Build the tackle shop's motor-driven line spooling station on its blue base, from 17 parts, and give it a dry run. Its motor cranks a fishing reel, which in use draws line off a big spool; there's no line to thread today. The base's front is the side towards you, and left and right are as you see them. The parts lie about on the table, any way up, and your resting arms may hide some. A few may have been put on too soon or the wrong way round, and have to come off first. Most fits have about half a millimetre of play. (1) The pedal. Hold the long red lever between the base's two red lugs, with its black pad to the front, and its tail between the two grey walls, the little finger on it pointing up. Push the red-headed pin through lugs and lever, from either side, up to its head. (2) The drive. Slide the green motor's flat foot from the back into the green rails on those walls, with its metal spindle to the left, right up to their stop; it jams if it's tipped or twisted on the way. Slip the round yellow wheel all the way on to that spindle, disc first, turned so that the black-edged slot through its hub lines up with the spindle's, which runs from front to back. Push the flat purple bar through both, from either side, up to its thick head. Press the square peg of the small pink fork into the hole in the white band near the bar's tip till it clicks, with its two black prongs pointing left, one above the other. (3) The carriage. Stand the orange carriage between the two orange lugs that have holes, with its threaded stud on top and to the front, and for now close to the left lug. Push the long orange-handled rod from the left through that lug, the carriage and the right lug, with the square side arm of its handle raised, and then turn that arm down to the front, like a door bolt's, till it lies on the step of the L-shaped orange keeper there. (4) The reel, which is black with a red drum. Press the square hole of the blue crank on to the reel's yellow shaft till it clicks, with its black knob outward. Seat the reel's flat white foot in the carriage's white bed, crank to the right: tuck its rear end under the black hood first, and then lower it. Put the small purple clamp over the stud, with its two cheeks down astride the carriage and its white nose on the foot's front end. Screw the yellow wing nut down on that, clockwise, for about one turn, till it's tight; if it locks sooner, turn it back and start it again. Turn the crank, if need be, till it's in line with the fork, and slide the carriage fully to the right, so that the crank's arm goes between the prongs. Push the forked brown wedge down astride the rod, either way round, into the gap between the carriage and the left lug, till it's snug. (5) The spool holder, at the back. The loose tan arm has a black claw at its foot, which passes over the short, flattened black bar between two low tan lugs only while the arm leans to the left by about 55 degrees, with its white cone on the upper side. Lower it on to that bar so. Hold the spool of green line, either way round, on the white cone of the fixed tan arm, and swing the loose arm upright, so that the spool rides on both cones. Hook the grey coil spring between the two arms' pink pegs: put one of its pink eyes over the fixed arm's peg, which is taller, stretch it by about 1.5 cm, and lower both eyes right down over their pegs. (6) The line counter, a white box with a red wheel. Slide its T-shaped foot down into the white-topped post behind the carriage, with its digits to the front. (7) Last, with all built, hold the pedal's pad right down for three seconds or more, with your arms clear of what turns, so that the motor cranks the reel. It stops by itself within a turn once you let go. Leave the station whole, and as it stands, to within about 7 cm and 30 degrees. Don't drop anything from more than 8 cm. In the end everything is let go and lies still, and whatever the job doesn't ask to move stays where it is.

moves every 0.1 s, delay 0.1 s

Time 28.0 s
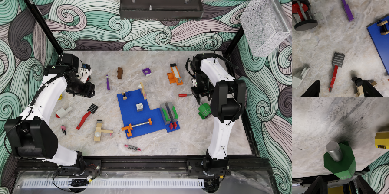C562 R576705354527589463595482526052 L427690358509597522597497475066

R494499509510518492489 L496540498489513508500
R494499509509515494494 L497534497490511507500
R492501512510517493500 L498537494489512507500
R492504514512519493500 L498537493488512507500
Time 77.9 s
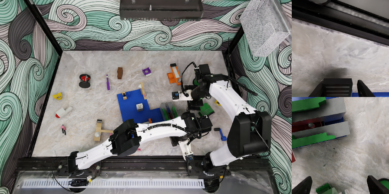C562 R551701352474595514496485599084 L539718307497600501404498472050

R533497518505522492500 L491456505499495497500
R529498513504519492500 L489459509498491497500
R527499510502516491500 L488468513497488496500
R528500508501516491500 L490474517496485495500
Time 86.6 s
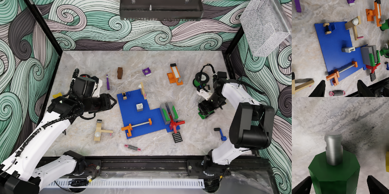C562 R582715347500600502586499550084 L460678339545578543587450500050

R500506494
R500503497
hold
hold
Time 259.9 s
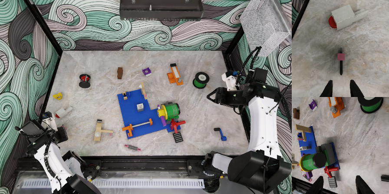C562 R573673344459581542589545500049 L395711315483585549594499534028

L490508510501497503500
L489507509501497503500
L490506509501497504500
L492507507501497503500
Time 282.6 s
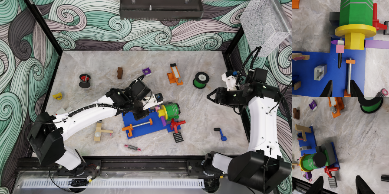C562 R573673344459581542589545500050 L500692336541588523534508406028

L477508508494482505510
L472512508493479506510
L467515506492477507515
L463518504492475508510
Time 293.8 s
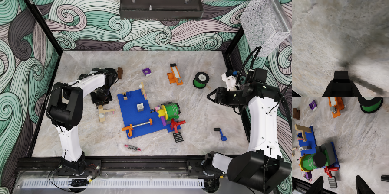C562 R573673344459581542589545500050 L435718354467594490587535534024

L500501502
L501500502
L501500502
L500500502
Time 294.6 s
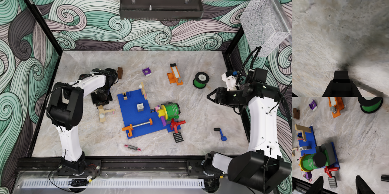C562 R573673344459581542589545500050 L435719354467594490588534534024

hold
L500499500500500500516
L500500499499500500516
L500500499500500500514
hold
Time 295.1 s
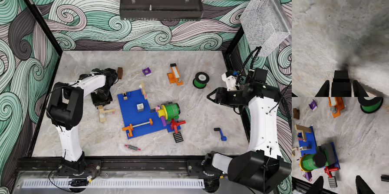C562 R573673344459581542589545500050 L435719354467594490588534534038

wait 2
R503502515497499496500 L503491497498500501500
R505503529495498491500 L504483493496500501500
R506503530495498491500 L505482493496500501500
R504504533496498490506 L509475500499500500500
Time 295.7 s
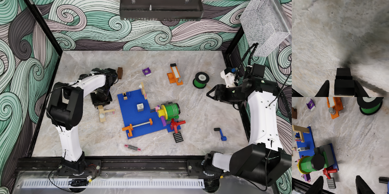C562 R573674350461584537591541501050 L435717353466593487587536534038

R503504535497498489506 L515469505501501498500
R501503541498497489500 L519465508503501497500
R499506540498497489500 L518472504502505494500
R498508536498498490500 L516482497500509491500
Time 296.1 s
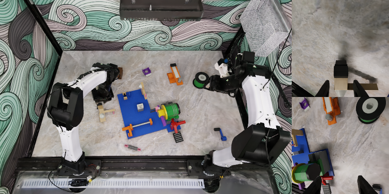C562 R572675359466588532594534504055 L438711356467594490588534533038

R497508534499498490500 L515487493499512488500
R497507534500499491500 L517488493500515487500
R494510537500498490505 L517490494502516486500
R491512540500498490505 L516493496504516485500
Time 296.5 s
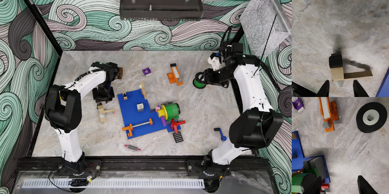C562 R570678369472592528596527508056 L441708353475596490593527525038

R488515541500497490500 L515495497505516485500
R486518540500497490500 L516496499506517485500
R486519538501498489500 L517496500507518485500
R485518537501498489500 L517496500507517485500
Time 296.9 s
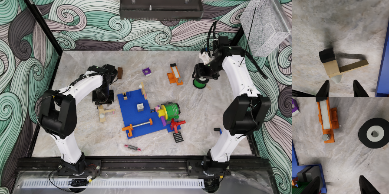C562 R565684381478594525597519513060 L444709350485599493598515511038

R483519536501498490500 L517495500507517485500
R481521535502498490500 L516494500508517485500
R481523532501498490500 L516494501509517486500
R479524530501498490500 L516494499509518485500
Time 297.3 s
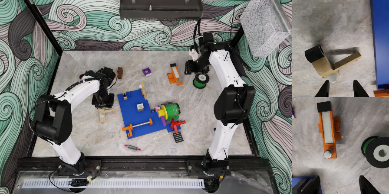C562 R558691391484596524598511518060 L447710346496600497600504497038

R478524530502498490500 L517494499510519485500
R483520522502499492500 L516493501510517486500
R482520519502499493500 L517493501511518485500
R481520519502498494500 L518493500513520484500
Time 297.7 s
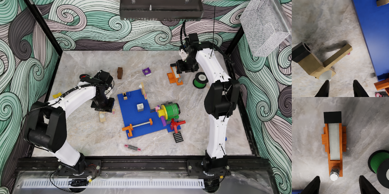C562 R550698398490597523597504523060 L449710343506600500598494482038

R486514517502499495500 L519493497514522483500
R492510511502500496500 L520492496515524483500
R499504506501501497500 L521491499517525483500
R503500506502502498500 L522492499518525483500
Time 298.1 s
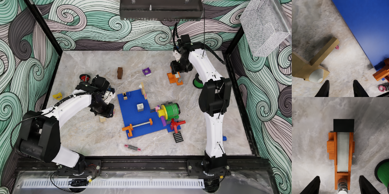C562 R545703401492597523597502526060 L452711337519598504592484463038

R503500506502502498500 L521491499519525483500
R503501505 L522491499519525483500
R502501505 L521489500520525483500
R501502504 L522489499521525483500
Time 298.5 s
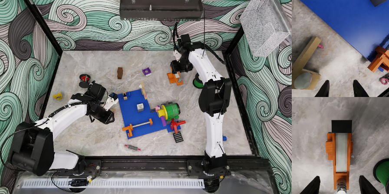C562 R545702402494597524597500525060 L455712332534594509577478441038

R500502502 L521489498522525483500
R500502501 L521488498523525484500
L521487498524524484500
L521486498525524484500
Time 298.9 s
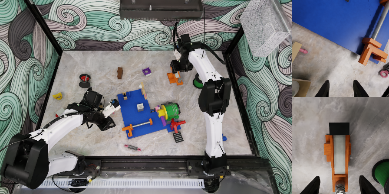C562 R546702403494597525597499524060 L457713327545589512563478425038

L520487497525524484500
L520487498525523485500
L518486503521518487500
L517485504519516488500
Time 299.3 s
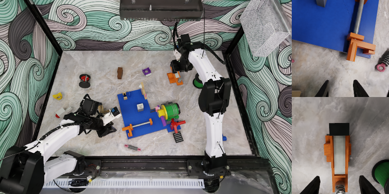C562 R545703403494597525597499524060 L460714322555582515546485412038

L515485505518514489500
L514486502517513490500
L512486504515510491500
L511487504513509492500
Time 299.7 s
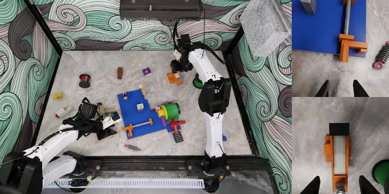C562 R545703403494597525597499524060 L461714320561578516536491407038

L511488504511508492500
L510490502511507492500
L509489502510506492500
L509488505510505493500
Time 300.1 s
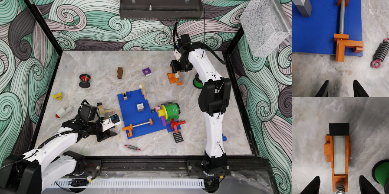C562 R545703403494597525597499524060 L461715318563576517532494405038

L510486508509505493500
L510486509508505494500
L509487508508504494500
L509487508507504494500
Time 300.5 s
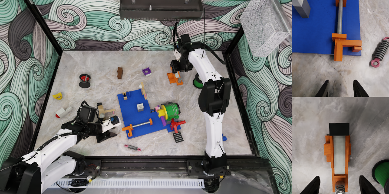C562 R545703403494597525597499524060 L462715318564575517531496405038

L508488508507503494500
L506491506505502496500
L503494505503501497500
L501497503
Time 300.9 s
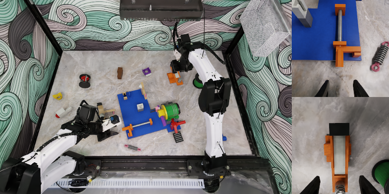C562 R545703403494597525597499524060 L464713319568571519528499404038

L500498501
hold
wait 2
R500506502 L506501506502499501500
R500512504 L511503512503498500500
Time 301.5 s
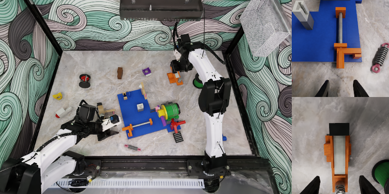C562 R545703403494597525597499524060 L464712320569570520528500404038

R500518506 L514507513503498500500
R499520506 L513511512502497501500
R500519506 L511514510502496502500
R500515506 L509515508501496502500
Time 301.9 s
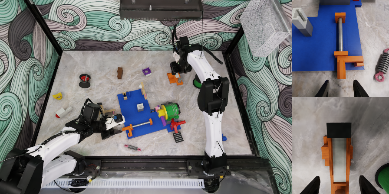C562 R545708404495597524597499524060 L469713322571568519525501403038

R500509506 L504515506500496502500
R500506506 L502513505500496503500
R500506505 L501513503500496503500
R500507503 L501514500499497503500
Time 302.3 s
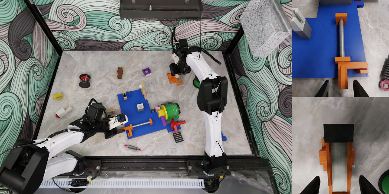C562 R545712405495597524597499524060 L472715323571568519526501403038

R501508502 L500515499499497503500
R501507502500500500500 L499514499499497504500
R501506502 L499513499499497504500
R501504502 L498512499498497504500
